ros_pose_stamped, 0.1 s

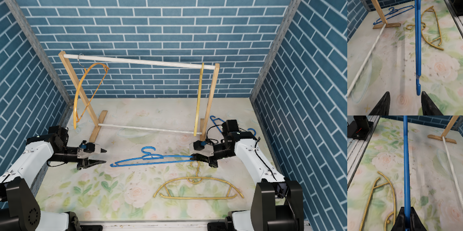R 240 -154 181, 6 84 -54, 99 3 16, 7. L 252 210 174, 19 -84 -50, -97 -8 -23, 42. Camera -135 -65 881, 65 -1 -76, -1 -100 1
right_pose: {position: {x: 0.2396, y: -0.1539, z: 0.1815}, orientation: {x: -0.585, y: -0.653, z: -0.382, w: 0.293}}
right_gripper: {position: 0.0067}
left_pose: {position: {x: 0.2518, y: 0.2104, z: 0.1742}, orientation: {x: 0.599, y: -0.626, z: 0.428, w: 0.257}}
left_gripper: {position: 0.0418}

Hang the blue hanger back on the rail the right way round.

right_pose: {position: {x: 0.2395, y: -0.1538, z: 0.1815}, orientation: {x: -0.585, y: -0.653, z: -0.382, w: 0.293}}
right_gripper: {position: 0.0000}
left_pose: {position: {x: 0.2367, y: 0.1989, z: 0.1652}, orientation: {x: 0.588, y: -0.622, z: 0.415, w: 0.307}}
